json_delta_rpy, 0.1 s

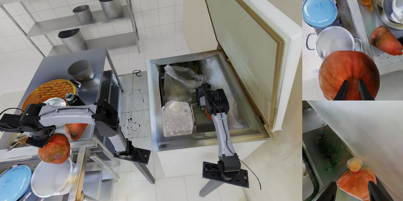R 574 -179 224, 69 -41 -60, -35 -91 22, 51. L -89 579 634, -3 49 -87, 100 4 -2, 18. Camera -220 -49 1243, 55 25 -80, 24 -96 -14

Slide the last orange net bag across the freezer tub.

{"right": {"grip": 0.55}, "left": {"position": {"x": -8.8, "y": 6.9, "z": -2.8}, "rotation": {"roll": -0.1, "pitch": 0.0, "yaw": 1.1}, "grip": 0.00}}
